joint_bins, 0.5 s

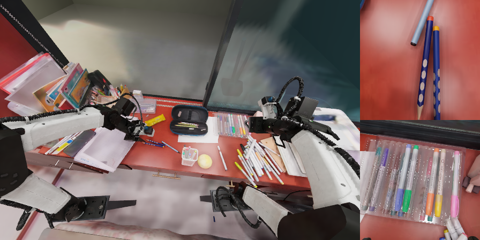R joints -29 69 54 -40 -16 -24, 295 -440 178, 62 -3 -78, -1 -100 3, 73. L joints -28 104 67 -39 28 74, 291 87 67, -3 -52 -86, -97 23 -11, 46. Camera 17 -62 637, 55 -6 -83, -5 -100 4

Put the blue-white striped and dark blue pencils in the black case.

121 155 140 155 152 164 200 128 128 128 128 128 129 127
